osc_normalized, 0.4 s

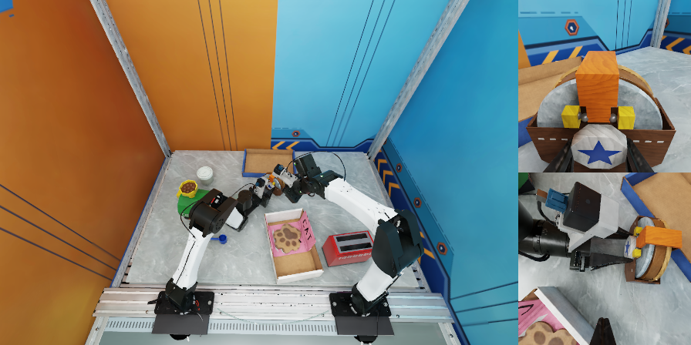R 375 -57 164, 39 45 -80, 81 -58 7, 0. L 471 2 57, 77 -63 -9, -63 -77 0, 42. Camera -123 40 882, 64 1 -77, 1 -100 0

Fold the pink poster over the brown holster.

[-0.453, 0.063, 0.006, -0.346, -0.065, 0.219, 1.00, -0.010, -0.001, 0.127, 0.033, 0.053, -0.009, 1.00]
